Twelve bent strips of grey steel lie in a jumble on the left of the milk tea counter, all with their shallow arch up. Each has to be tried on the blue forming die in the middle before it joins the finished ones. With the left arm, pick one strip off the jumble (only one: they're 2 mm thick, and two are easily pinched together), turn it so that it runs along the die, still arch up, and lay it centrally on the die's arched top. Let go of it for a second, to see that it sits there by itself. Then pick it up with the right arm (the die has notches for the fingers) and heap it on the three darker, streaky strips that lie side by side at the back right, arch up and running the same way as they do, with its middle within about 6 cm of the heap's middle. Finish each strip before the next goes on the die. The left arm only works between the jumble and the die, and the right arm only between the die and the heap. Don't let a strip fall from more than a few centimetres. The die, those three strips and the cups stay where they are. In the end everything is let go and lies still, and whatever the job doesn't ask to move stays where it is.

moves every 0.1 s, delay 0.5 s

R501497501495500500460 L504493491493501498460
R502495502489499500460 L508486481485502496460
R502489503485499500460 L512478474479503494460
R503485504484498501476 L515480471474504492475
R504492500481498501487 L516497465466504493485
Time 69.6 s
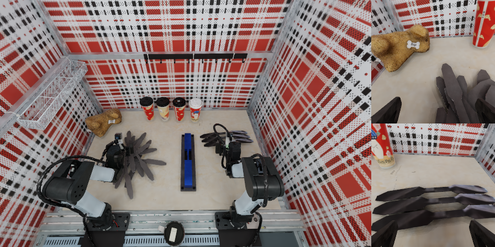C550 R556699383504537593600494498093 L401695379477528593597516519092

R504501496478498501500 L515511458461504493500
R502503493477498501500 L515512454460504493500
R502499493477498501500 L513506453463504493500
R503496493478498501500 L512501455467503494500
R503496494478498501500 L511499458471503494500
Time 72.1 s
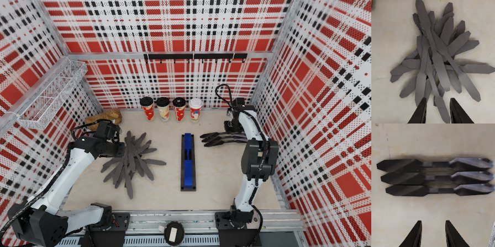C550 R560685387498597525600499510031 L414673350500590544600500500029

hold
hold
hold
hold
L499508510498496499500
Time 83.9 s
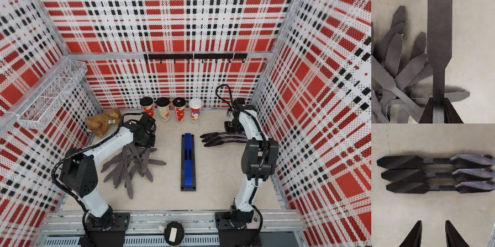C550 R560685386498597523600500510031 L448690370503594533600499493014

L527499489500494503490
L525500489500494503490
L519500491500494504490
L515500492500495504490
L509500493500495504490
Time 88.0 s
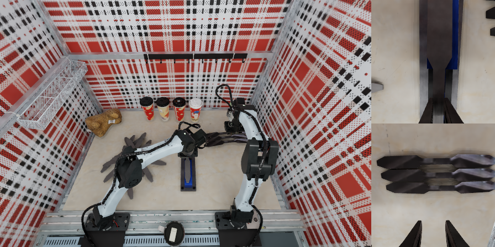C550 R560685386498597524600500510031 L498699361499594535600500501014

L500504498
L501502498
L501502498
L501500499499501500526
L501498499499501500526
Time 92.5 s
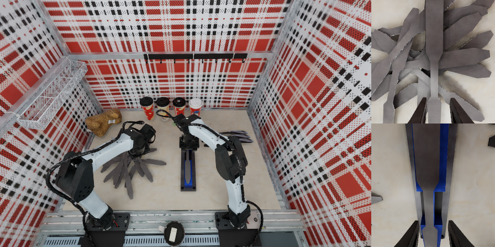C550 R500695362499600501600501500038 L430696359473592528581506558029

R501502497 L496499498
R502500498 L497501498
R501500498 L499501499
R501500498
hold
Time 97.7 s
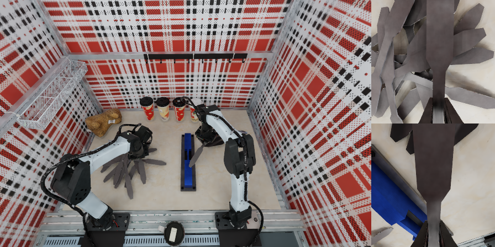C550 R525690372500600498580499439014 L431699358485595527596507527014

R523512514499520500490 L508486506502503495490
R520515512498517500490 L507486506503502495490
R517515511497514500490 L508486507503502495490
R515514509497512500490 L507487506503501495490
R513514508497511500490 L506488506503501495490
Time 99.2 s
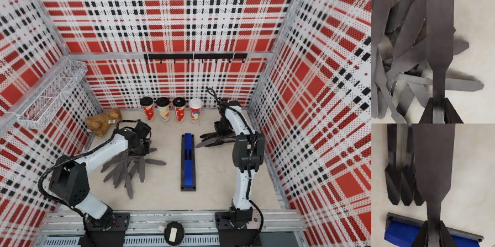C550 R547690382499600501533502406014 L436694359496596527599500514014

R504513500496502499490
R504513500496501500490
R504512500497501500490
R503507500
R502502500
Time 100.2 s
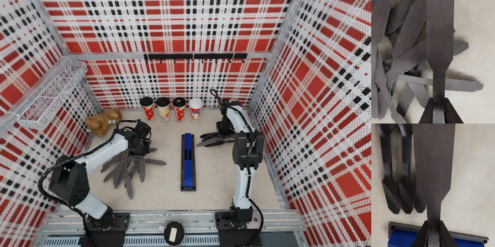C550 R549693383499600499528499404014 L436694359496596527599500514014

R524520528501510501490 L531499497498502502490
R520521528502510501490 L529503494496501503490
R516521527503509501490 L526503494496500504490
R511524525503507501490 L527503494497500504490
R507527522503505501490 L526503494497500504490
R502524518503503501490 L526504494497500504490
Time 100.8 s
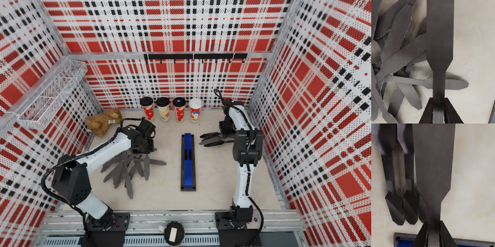C550 R556699389499600497520497402014 L445690361500595531599497510014

R500521516503502501490 L527505494497500504490
R499511513503501501490 L530506494497500504490
R499504510503501501490 L534507494497500505490
R499501508 L536508493497500505490
R499501506 L523509493497500505490
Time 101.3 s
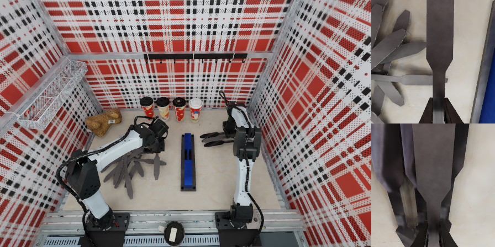C550 R562710396499600496512496401014 L460688361502595531600496506014

R499501506 L521510493497500505490
R499501506 L523510494497500506490
R499501505 L533510495498500506490
R499501503 L525512493498501506490
R500501502 L519516492497501506490
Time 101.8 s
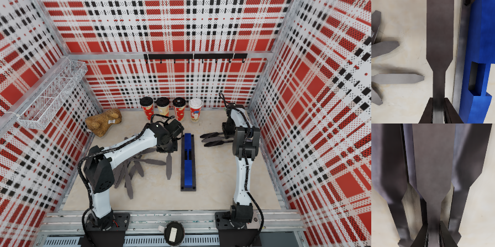C550 R562713398498600497511497401014 L477687360504595531600495502014

L515517494497500506490
R500500501500500500521 L518523499498499506490
R500499500500500500521 L519529500498499506490
R500499499500500500517 L514535498498499506490
R500500498 L509536499498499506490
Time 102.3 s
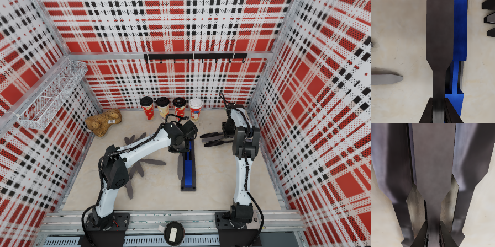C550 R561713399498600499510499401014 L491687359505595530600496498014

R500500497 L503532501498499505490
R500500496 L501528503499499504490
R501500496 L500521503500499503490
R500500496 L498516501500499503490
R500500496 L495516500499499504490
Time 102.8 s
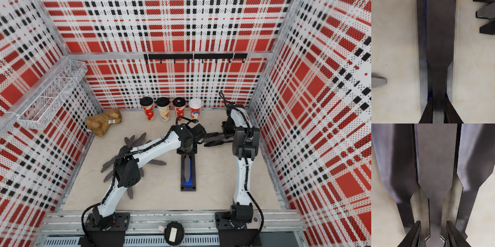C550 R561713400497600500510500401033 L499695359503596529600497498014

R500500496 L494516498499499505490
R500500496 L493517498498499506490
R500499496 L493517498498499506490
R500498497 L493516497498499505490
R500498498 L494510497499500504490
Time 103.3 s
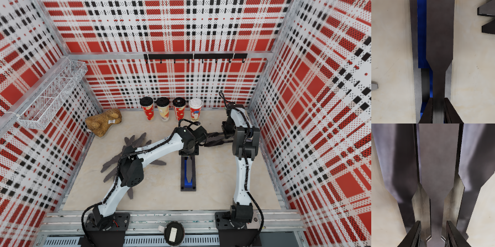C550 R561713400497600500510501401033 L501698361504595530600496498014

R500486499500500499505 L496504498
R500476500500499499505 L497502498
R500464501501494499500 L497502499499500501526
R499458501502489499500 L497501499499500501526
R494460494500483499500 L497488499499500501520
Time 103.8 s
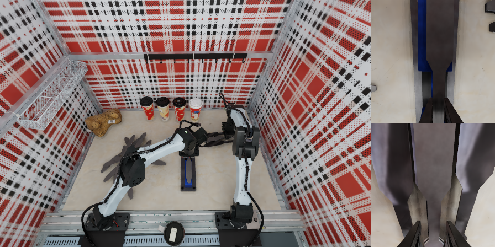C550 R561713399497600499510499401033 L500701361501596529600499499014

R490462489499479499500 L497473499
R482464484499476499500 L487463500
R475465480500474499500 L475462500500501498500
R467468478501473499500 L462470498499502499490
R464470478502473499500 L455469501501503497491
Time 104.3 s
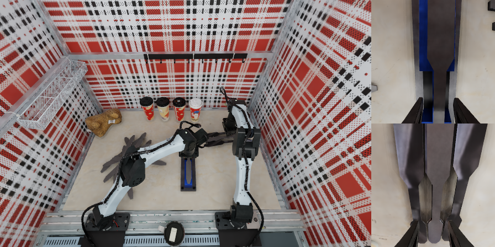C550 R561702400497600501516502401037 L499701360499596529600501499038

R465477479502474499500 L459471504502503494495
R466484480502475499500 L463477504503505492500
R467489481502476499500 L467484504502505492500
R466490483504476499500 L468487504502506492500
R466489486506476500500 L470487505503506491500
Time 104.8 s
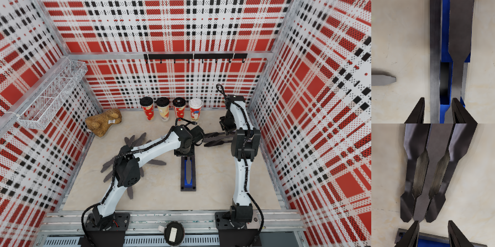C550 R553693393497600497542499409037 L488694359496596527600505500029

R466488487507476500500 L470487505503507491500
R466488489507476500500 L470487505503507491500
R466489489507476500500 L470487505503507491500
R466490488507476500500 L469489505503507492500
R466490486506477501500 L469489504503507492500
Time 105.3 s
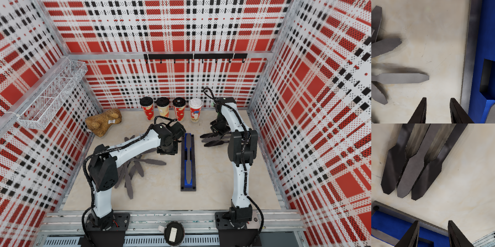C550 R540691382498600492565495424037 L469692359497596527600503500029

R465489486506477501500 L469489504504507492500
R465489487507477501500 L469490504504508492500
R465490486506476501500 L469490505504508492500
R465491485506476501500 L470491505504508492500
R466493486506477501500 L469492505504508492500
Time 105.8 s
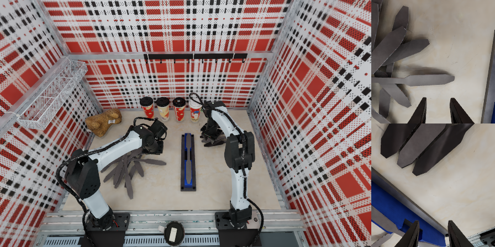C550 R527690374500600492584496445037 L451691360501596527600500498029

R466496486506477502500 L469494504504509493500
R469496489506479502500 L474493505505509493500
R471500492505480502500 L474494506505509493500
R472504494506481502500 L472494506506509493500
R476506495505483502500 L475494506506509493500
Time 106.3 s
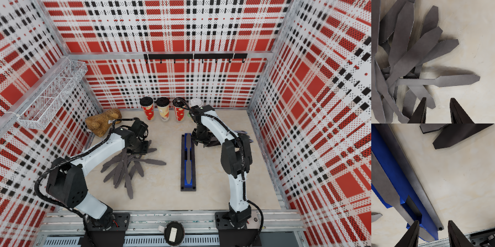C550 R514689365501600493595497470037 L433692360504596527600496497029

R480510499505488502500 L478494506506509494500
R483509503505492503500 L484493507506510494500
R486510506505494502500 L487493507506509494500
R488508506505495502500 L493492507506508494500
R489509506504496502500 L496492506506507495500
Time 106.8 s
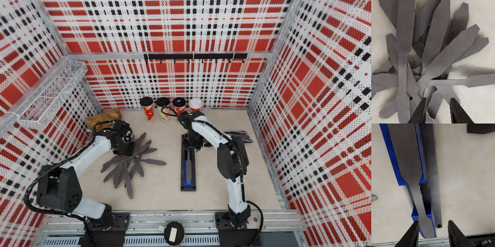C550 R504693359503600494600497492037 L416695359507596527600494497029

R491511506504496501500 L498493506506507495500
R491511506503497501500 L497493506506506495500
R491511506503497501500 L497493507506505495500
R491511505503497501500 L498492507506505495500
R492513505502497501500 L498492507506505495500
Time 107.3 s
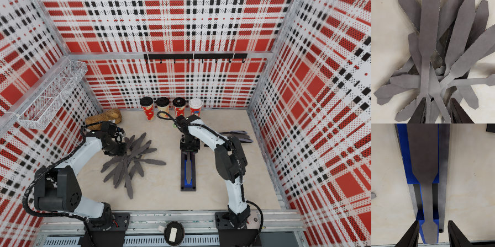C550 R501696358502600495600498497037 L408696360510596527599492493029

R492513504502497500500 L498493507506505495500
R492511505502497501500 L500493507505505495500
R492509504502497500500 L504493507505505496500
R493507504502497500500 L506493507505504496500
R493506503502497500500 L507493507505504496500
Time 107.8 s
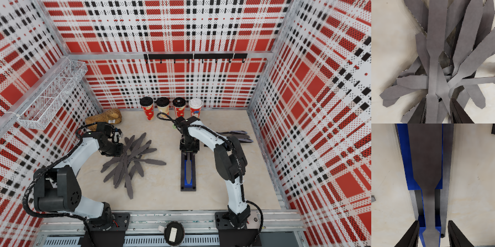C550 R501699359501600497600499497037 L404696360511596527599491491029

R493506503501497500500 L507493507505504496500
R493506503501497500500 L507493506505504496500
R494505502501497500500 L505493505504503496500
R496502503 L503494504503502497500
R498499503 L502495503502501498500
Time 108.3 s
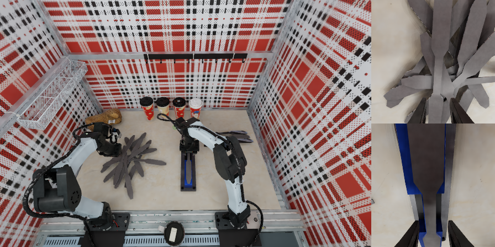C550 R501700360501600497600499497037 L402696360511595528599491490029

R500499502 L501495502
L500496502
L499496501
L499497501
L499498501
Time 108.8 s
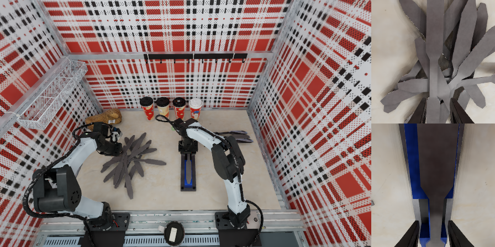C550 R499702360501600498600499500037 L404696361516594530598487486029

L499498501
L499499501
L499499501
hold
hold
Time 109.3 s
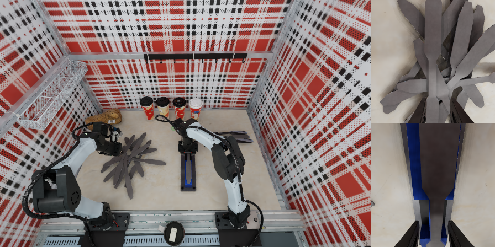C550 R499702360501600498600499500037 L404695361517594531598487486029

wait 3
R499499500500500500463 L499510501
R499499500500500500463 L499521501500500499500
R499499500500500500485 L499532502
R499499500500500501488 L500542500499501497500
R500487500500500501487 L502540500499501497500
R501475501500500501487 L503535502
R509467504500507500490 L503522502
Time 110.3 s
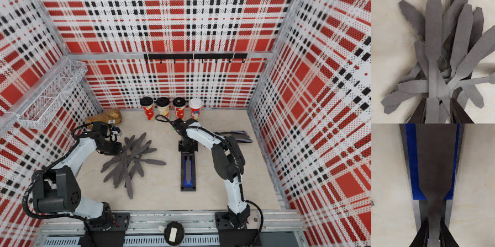C550 R499702360501600498600499500013 L404695362516593533598487486029

R518466504499513500490 L503515502
R530476504497520499490 L503511499
R538483505497526499490 L503512497
R539489507498528499490 L503512495497501499500
R537490508499529500490 L503513494497501499500
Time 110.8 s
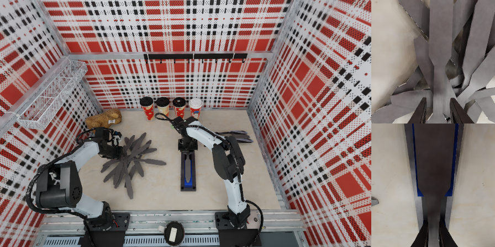C550 R498696362499600501600501500014 L403706362518593533598486487029

R535491509500529501490 L503511494497501499500
R535492509501529501490 L503507496
R535493509501529501490 L502502499
R535494509501529501490 L502502499
R535495509501529501490 L501502499499501500471
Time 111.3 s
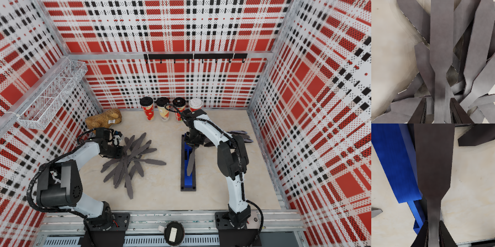C550 R510693367501600498596498472014 L403707363518592534598486487029

R534496509501529501490 L501502499499501500471
R533496510501529501490 L500502498499500501488
R532497511501528501490 L500501498499500500488
R528498511501526501490 L499490498499500500488
R525499511501524500490 L499479498
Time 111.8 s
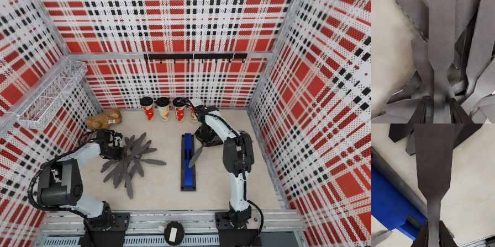C550 R525693373501600497580498440014 L404708362519593533598485486013

R520502509500520500490 L504469499498497503490
R516503507499517500490 L507463501498495506490
R512502504499512500490 L506464502500494507490
R511501503499511500490 L505468503502493507490
R511500502499510500490 L503472502502491506490
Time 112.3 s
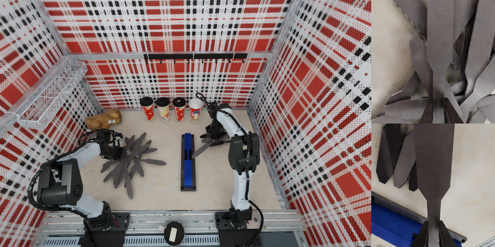C550 R538692378500600499556499417014 L404708362519593532598485486013

R511501502499510500490 L503475503502491506490
R511501501499510500490 L504475505503492506490
R510502501498509500490 L503476507504492506490
R510501501498509500490 L503477507505492505490
R510501501498509500490 L502478507505492505490
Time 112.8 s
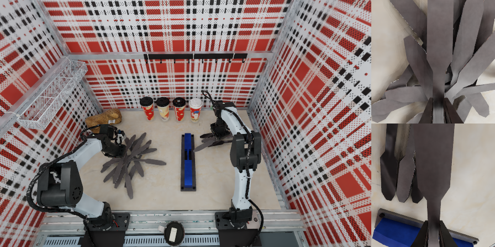C550 R543692381500600500542500409014 L407702361513596526599490489013

R510501500498509500490 L502479507505493505490
R507501498498507500490 L503478508505493505490
R504501497498505500490 L503478508505493505490
R502501496498503500490 L501480508505494504490
R502501496498502500490 L498483508505494503490
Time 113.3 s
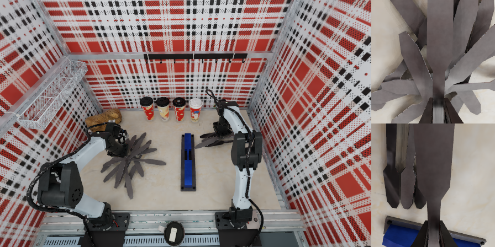C550 R546693383500600500534500406014 L411700360507597524600494493013

R502501496 L496485507504495502490
R502501496 L497485508505496502490
R502501496 L497485508505497501490
R502501497 L497485508505497501490
R501501498 L498486507505497501490
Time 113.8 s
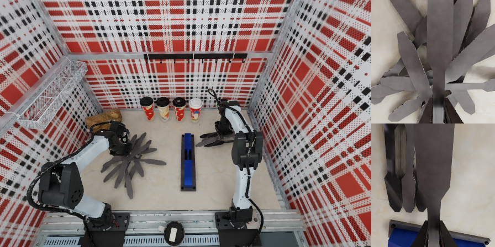C550 R547693384500600500530500404014 L413698360503597524600498496013

L498489505504498501490
L499493502
L500495501
L501497500
hold
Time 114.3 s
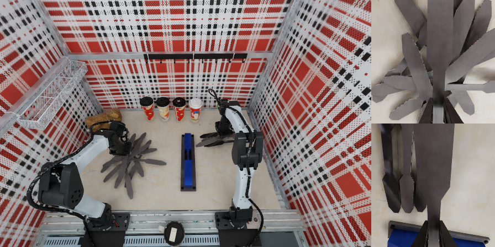C550 R548693383500600499528499404014 L413696361501597526600499499014

hold
hold
hold
R510506509500503501490 L515497500
R520512519500507501490 L529494500
